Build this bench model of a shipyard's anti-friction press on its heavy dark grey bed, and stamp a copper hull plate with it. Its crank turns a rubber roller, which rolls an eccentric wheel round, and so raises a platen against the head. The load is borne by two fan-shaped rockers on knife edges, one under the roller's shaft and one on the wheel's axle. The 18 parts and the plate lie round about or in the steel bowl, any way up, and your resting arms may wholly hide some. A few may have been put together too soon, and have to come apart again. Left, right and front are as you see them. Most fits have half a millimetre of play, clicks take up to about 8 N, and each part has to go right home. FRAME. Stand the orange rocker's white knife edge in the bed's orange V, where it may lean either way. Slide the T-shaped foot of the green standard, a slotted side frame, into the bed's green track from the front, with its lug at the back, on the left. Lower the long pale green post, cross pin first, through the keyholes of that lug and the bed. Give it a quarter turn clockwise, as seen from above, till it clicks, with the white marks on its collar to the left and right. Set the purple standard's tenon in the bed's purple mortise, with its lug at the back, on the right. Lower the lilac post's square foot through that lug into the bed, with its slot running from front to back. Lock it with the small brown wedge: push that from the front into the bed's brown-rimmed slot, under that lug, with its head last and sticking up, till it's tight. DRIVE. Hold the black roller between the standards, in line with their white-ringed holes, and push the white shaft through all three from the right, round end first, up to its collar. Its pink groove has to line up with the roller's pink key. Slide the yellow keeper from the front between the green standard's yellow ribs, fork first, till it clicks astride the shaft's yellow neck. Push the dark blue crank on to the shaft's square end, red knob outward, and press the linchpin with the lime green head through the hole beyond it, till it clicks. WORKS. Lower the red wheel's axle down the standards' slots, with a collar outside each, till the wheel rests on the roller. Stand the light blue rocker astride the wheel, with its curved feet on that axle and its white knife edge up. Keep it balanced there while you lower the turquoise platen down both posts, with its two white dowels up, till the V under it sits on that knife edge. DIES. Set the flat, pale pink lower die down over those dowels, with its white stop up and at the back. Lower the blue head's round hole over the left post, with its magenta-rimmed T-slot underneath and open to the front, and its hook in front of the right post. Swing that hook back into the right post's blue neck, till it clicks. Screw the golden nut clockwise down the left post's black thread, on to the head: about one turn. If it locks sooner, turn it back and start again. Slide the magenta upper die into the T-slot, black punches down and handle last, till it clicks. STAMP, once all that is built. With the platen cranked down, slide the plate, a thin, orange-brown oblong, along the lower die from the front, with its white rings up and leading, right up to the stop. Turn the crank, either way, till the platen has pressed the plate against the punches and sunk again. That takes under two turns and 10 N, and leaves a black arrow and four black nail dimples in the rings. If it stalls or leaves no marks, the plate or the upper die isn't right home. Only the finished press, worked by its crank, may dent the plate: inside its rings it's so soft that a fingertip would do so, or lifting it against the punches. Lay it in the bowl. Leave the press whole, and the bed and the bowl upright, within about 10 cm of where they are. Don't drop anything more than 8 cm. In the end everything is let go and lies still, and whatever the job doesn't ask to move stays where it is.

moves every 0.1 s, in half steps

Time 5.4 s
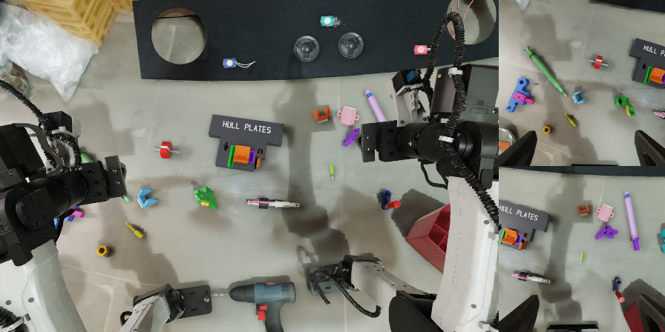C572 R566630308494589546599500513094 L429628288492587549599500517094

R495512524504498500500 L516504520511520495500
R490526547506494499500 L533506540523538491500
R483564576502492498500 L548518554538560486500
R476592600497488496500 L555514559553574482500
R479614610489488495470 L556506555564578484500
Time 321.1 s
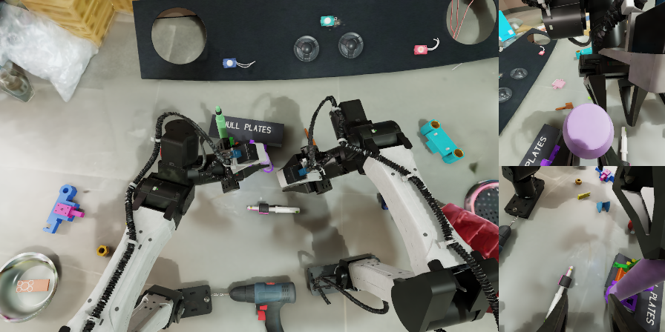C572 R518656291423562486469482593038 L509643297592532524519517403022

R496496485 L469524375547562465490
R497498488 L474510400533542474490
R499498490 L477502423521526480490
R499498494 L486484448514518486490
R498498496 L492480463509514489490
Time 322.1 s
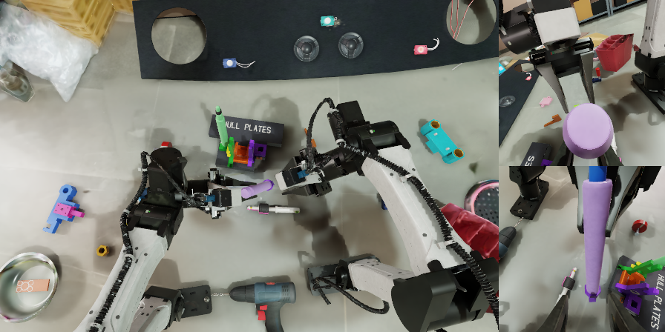C572 R517656289423562484467483593038 L504648284598518510504532405022

L499490478497508496490
L500500486494506497490
L499502494494502499490
hold
hold
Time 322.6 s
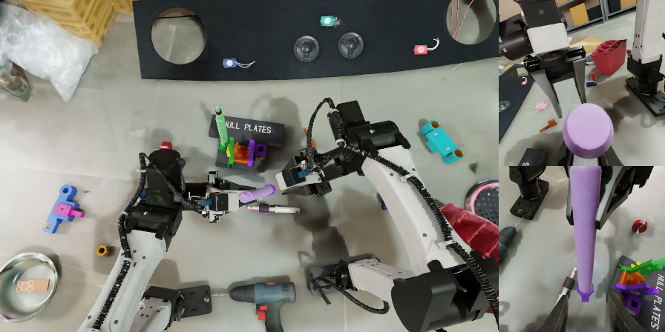C572 R517656289423562484467483593038 L504648282598516507502530405022

hold
hold
hold
R485508504504502500500
R469518508
R463524504
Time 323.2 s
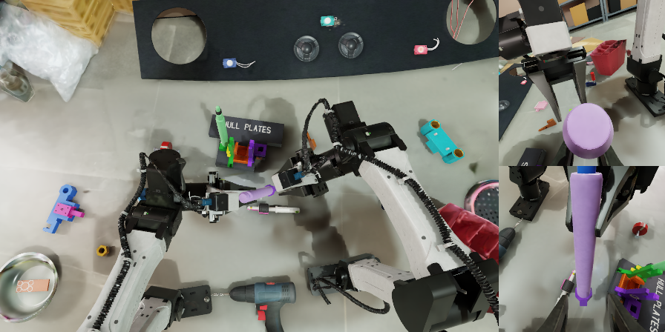C572 R515656288423562483465482592038 L504648282598516507502530405022

R468532502
R475532505500506500500
R479528508502506498500
R481526510502506498500
R481526508504506498500
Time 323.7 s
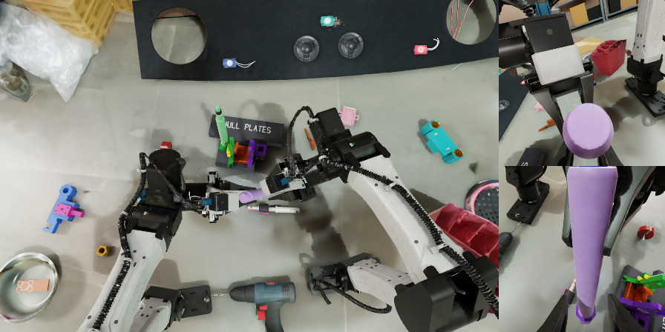C572 R509660286423561482465484592038 L504648282598516507502530405022

R483526504502504498500
R488526501
R493522505
R497520508
R499514510504504497500
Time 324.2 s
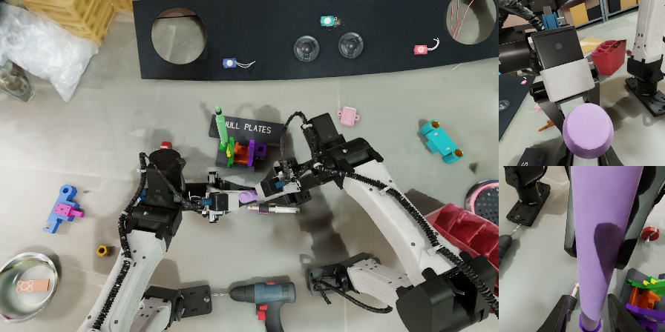C572 R507662285423561481465485592038 L504648282598516507502530405022

R501514510
R501514508
R503514510
R501512508
R501508506
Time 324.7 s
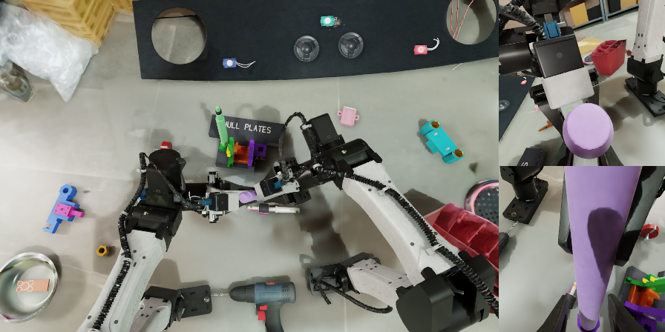C572 R507663286424562482466484593038 L504648282598516507502530405022

R502504504
hold
hold
hold
hold
R500500498498500500462
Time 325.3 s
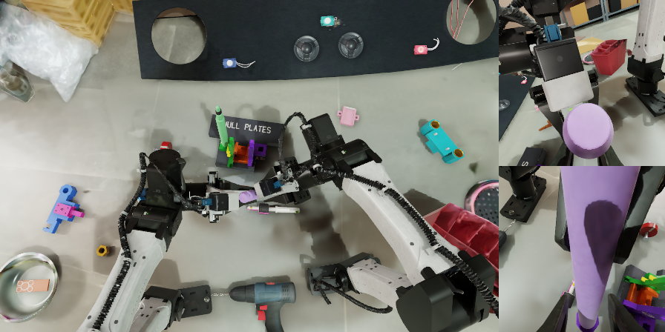C572 R507663286424563483466483593030 L504648282598516507502530405022

R500500498498500500462
R500500498498500500479
R500500500500500502479
R500500500500500502479
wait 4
L502500500500500500515
L502500500500500500515
L502500500500500500513
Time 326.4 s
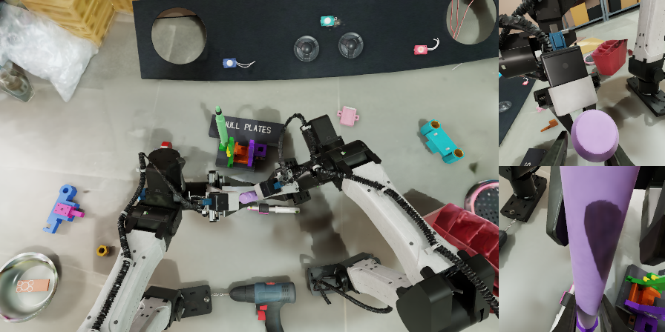C572 R508664286424563483466484593021 L504647282598516507502532405035

R498494502 L500504498
R496492503 L500508496
R496492503 L500508498
R498492504 L479514475490504501500
R498492504 L457520452486510500500
R498492504 L441504455486508498500
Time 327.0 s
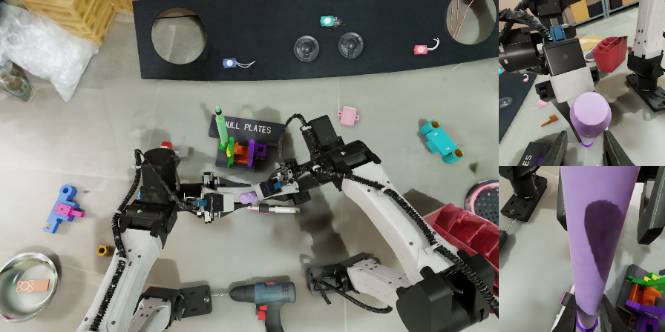C572 R508664286424563483466484593021 L500648282598518508502531405035

R496492503 L439486456489508495500
R498492504 L453490474491506493500
R498492504 L465492490491504491500
R498494504 L481492488491502491500
R498494502 L494492479491504489500
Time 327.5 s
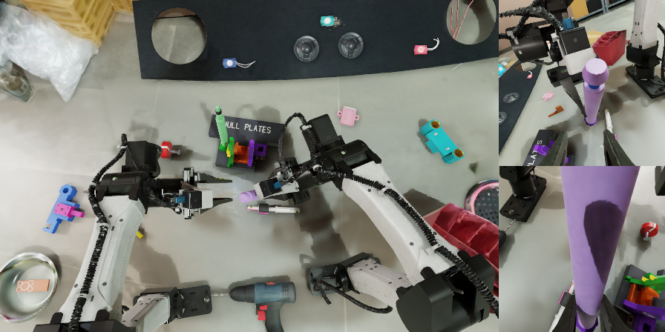C572 R507664286424563483466483592021 L491647283598521508501534406035

L503490476489504489500
L502490482489502489500
L501490488487500488500
L501490488487500488500
L501492490487500490500
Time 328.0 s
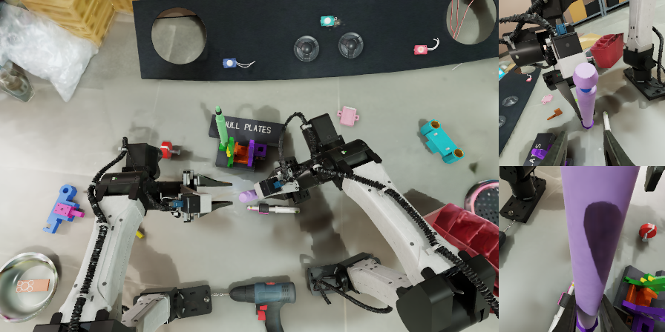C572 R507663286424562483466483592021 L491646282598518507500534406035

L501496492487500492500
L501500494491500495500
L500500496494500497500
hold
hold
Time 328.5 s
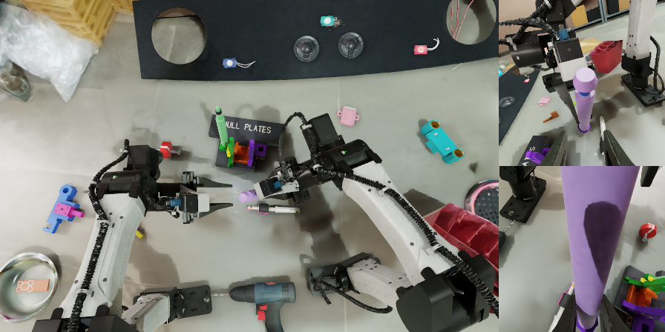C572 R507663286424562483466483592021 L491645281599515506501530405035

hold
hold
R501474512495512505490 L477504505493488505500
R499446526492524515490 L456506511487476508500
R499422578492544531490 L418510528478454511525
R499408625494558546490 L395514538472438517525
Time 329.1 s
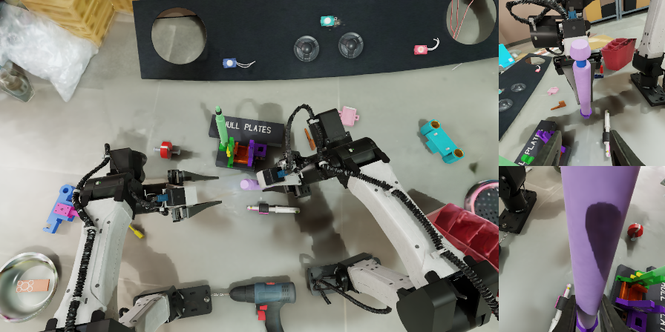C572 R508658292418556491479485597021 L482645284596517521517523404053

R501424657493560556490 L378522556468430518514
R500440669492552562490 L372526571466426516500
R501484653486538553490 L369532583466428512500
R504526635481526542490 L367534586469428508500
R504542601484516528490 L382528576477440507500
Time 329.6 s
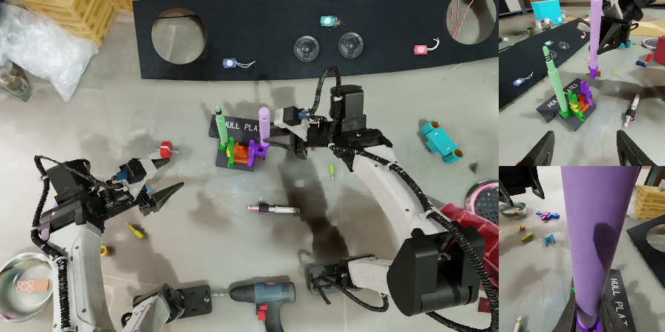C572 R509653320406531514512494599021 L458648296578529556557505418060

R505542575492510519490 L395528568483450504500
R503542543499506510490 L421526551489464505500
R503550523503504504490 L439524539493474505500
R503558510502504502490 L463516526497484508500
R505564507 L475512519501490508500
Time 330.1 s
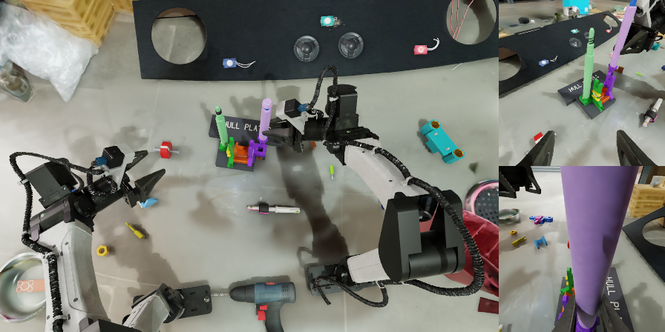C572 R509661327404526514514498599021 L447651302568532566570496429060

R499552506498506500490 L482510516503492510500
R493538505 L484508514503492510500
R491526505500504500490 L484508514503492510500
R491526505 L484508514503494510500
R494528503 L487506510503494508500
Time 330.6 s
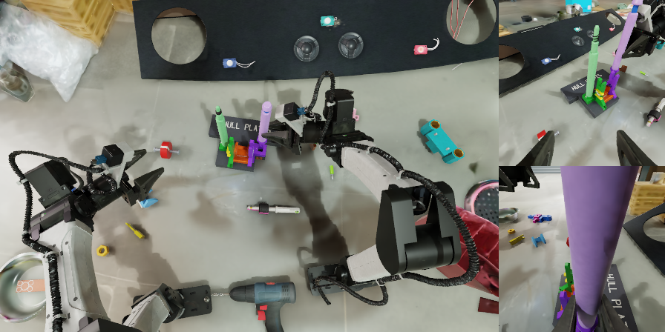C572 R508665327404525515515499599021 L446652303566533567572498430060

R494528501 L491504509503496506500
R496526502 L495504505
R498524502
R498526502497504496490
R498526500497504496490
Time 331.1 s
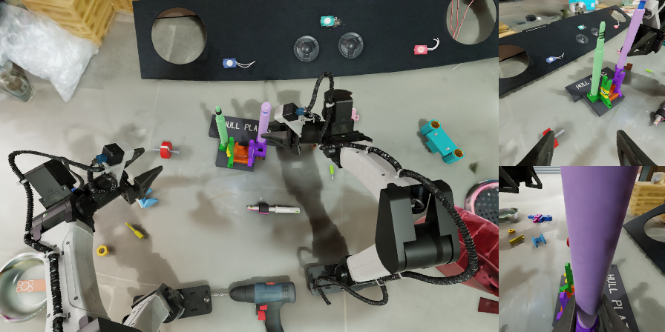C572 R508666327404525514515499599021 L445653304564534569573500432060

R498524502497504496490 L502498498
R500516504 L502498498
R501506508 L502498498
R501502506 L502498498
R502500504 L502498498
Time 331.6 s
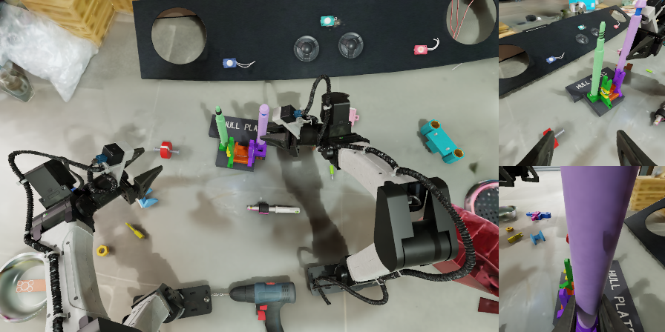C572 R508668327405526515516500599021 L445653304564534569573500432060

L502498498
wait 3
R500500498
R500502498502498502490
R500504498
R500508498
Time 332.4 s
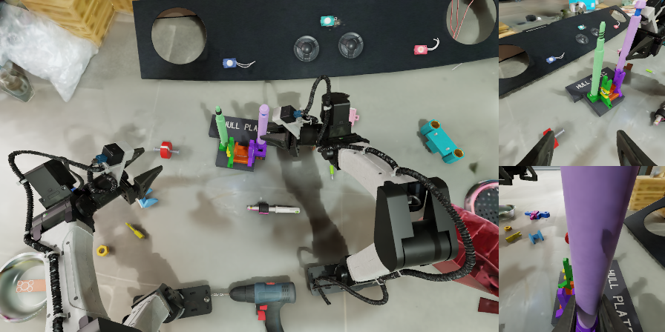C572 R508669327405527516517499599021 L445653304564534569573500432060

R500512498
R500514498
R500512498
R500512498
R500510498500500500490
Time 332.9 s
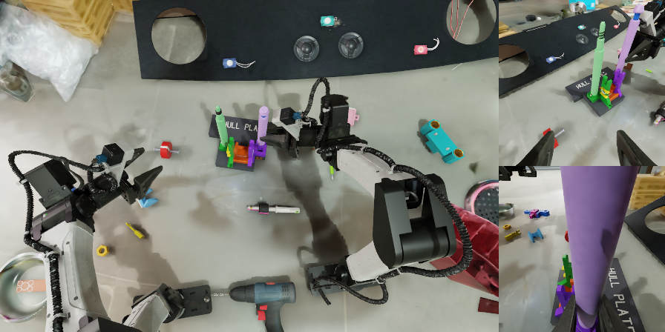C572 R508671327405527516517500599021 L445653304564534569573500432060

R502512498
R502512498
R502514500
R502516500
R502516500498500500490
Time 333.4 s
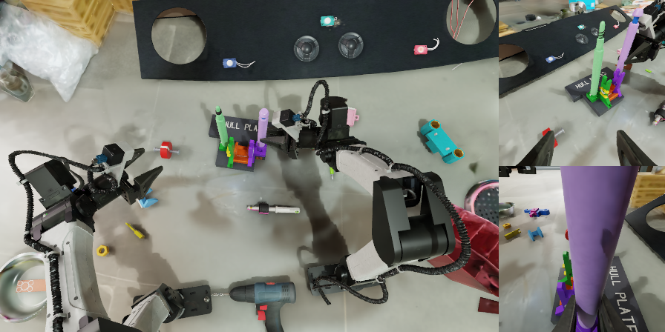C572 R508673327405527516517500599021 L445653304564535568573499432060

R502512500
R502508500
R502508500
R502508500
R502506500
R502504498
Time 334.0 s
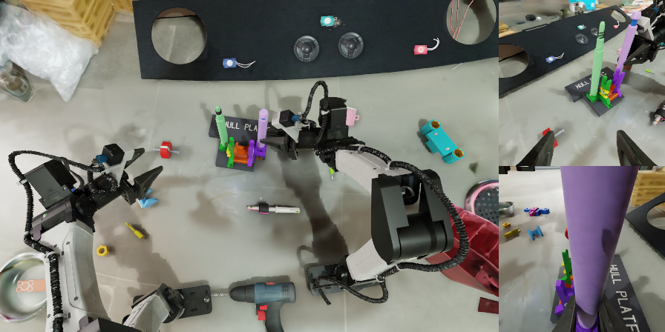C572 R508674327405527516517501599021 L445653304564534568573500432060

hold
hold
hold
hold
R498506500502500500490
R498510502504498500490
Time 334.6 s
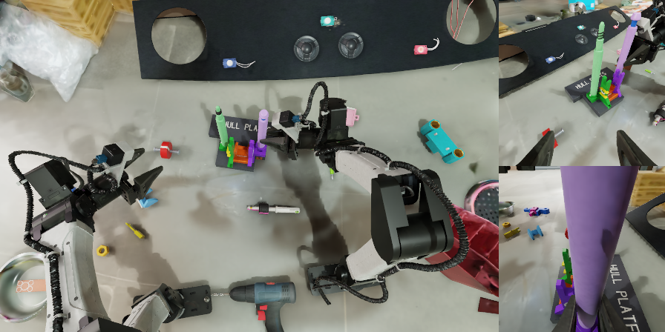C572 R508674327405527516517500599021 L445653304564534568573500432060

R498518502
R500522504500500500490
R500522502500502498490
R502524500498502498490
R502528500
